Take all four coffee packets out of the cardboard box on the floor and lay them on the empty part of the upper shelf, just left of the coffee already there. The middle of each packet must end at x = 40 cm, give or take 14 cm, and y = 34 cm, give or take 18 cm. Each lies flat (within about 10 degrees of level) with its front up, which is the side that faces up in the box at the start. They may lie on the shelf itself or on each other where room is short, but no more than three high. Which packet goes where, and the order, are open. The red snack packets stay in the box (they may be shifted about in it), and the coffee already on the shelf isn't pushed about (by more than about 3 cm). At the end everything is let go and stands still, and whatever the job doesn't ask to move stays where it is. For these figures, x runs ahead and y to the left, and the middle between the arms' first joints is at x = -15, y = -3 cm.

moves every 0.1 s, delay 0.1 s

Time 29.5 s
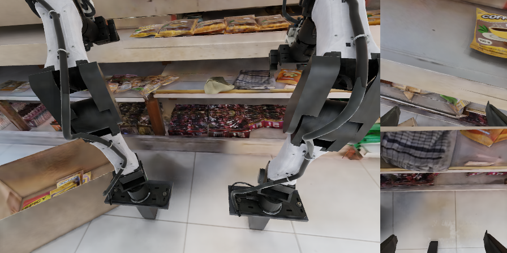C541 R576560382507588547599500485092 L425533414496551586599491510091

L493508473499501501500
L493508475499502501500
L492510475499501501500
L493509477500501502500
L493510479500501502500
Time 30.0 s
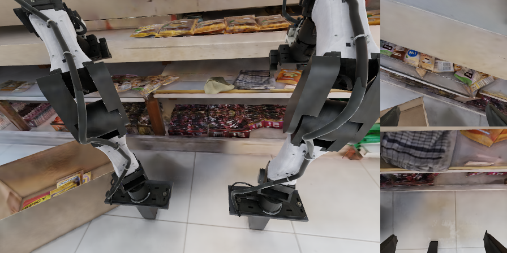C541 R576560382507588547599500485092 L416545405493562578598489517091

L492511479500501501500
L493510480500501501500
L492511481499502501500
L492512481499502502500
L492511483500502502500
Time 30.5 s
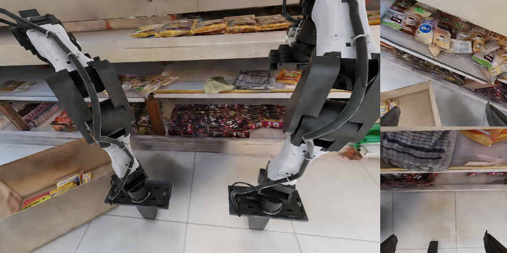C541 R576560382507588547599500485092 L409558397491570570596489524091

L491513483500501502500
L490513483500501502500
L490512484500501502500
L489512485500501502500
L487515486499501502500
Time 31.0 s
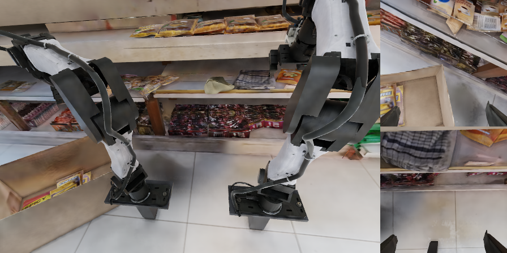C541 R576560382507588547599500485092 L402572388490578562595489530091

L487515487499501502500
L484518487499501502500
L481519487498500502500
L481518487498500503500
L480519487498500503500
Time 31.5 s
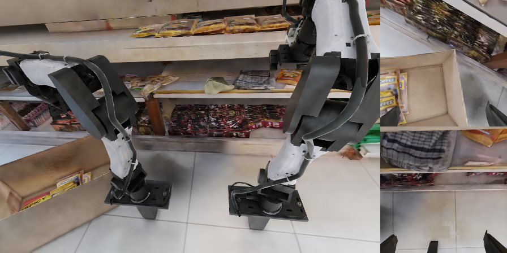C541 R576560382507588547599500485092 L396584380491584554593488534091

L479519485498500503500
L480519486498500503500
L480520485497500503500
L479520485497500503500
L478519485497500503500
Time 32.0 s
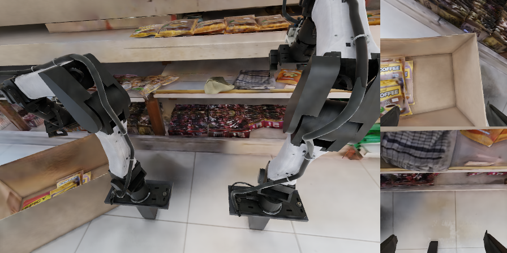C541 R576560382507588547599500485092 L389597373492588546592489538091

L478521485497500503500
L478522484497500503500
L479520484498499503500
L478521483497499503500
L477521483497499503500
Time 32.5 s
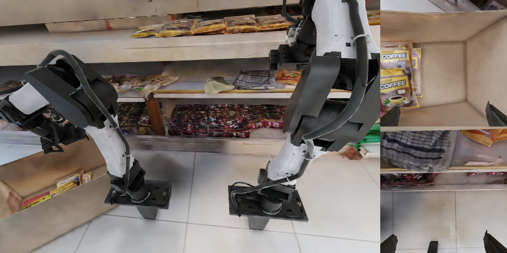C541 R576560382507588547599500485092 L382610365493592538590490542091

L478521483497500503500
L479522482497500503500
L478523482497500503500
L478521483497499503500
L478523482497499503500
